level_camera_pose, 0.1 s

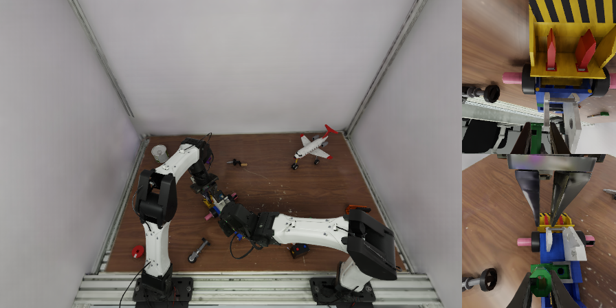R -56 758 336, -48 67 56, 76 0 65, 22. L -107 779 409, 30 86 -41, 76 4 65, 20. Camera 879, -3 77 64, 100 4 0
R486690334452567556576500565022 L473695352530586459576504565020

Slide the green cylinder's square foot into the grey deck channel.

R486690334451567556576500565011 L476697352532587463576500565020
